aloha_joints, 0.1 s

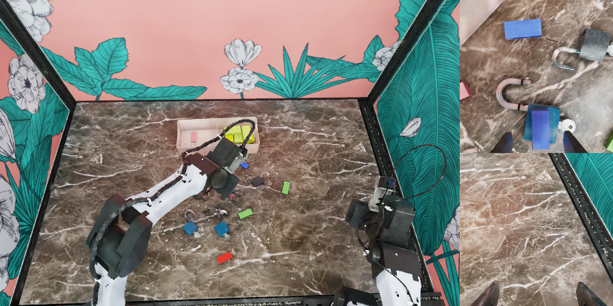R joints -16 46 31 -27 1 0, 257 -384 138, 71 -23 -67, -30 -95 0, 68. L joints -43 118 91 -41 0 2, 373 0 59, 28 -22 -93, -66 -75 -2, 44. Camera -10 3 920, 49 -2 -87, -3 -100 0
[-0.745, 2.068, 1.586, -0.709, 0.002, 0.043, 0.49, -0.272, 0.807, 0.548, -0.475, 0.014, 0.001, 0.75]

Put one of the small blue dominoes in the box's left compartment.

[-0.747, 2.065, 1.567, -0.676, 0.014, 0.054, 0.50, -0.272, 0.807, 0.548, -0.475, 0.014, 0.001, 0.75]
